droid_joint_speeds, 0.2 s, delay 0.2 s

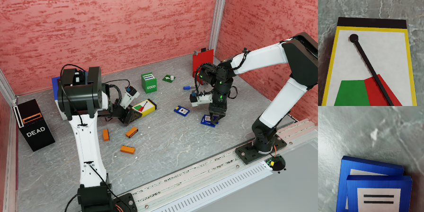R joints 20 79 42 -50 -3 -33, 200 -222 38, 4 7 -100, 81 -59 -1, 68. L joints -17 117 57 9 45 42, 380 66 20, 21 -81 -55, -97 -25 0, 60. Camera -322 261 701, 68 -30 -67, -41 -91 -1

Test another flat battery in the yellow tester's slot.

[0.00, 0.01, -0.03, 0.05, 0.00, 0.00, 0.28, 0.00, 0.00, 0.00, 0.00, 0.00, 0.00, 0.46]
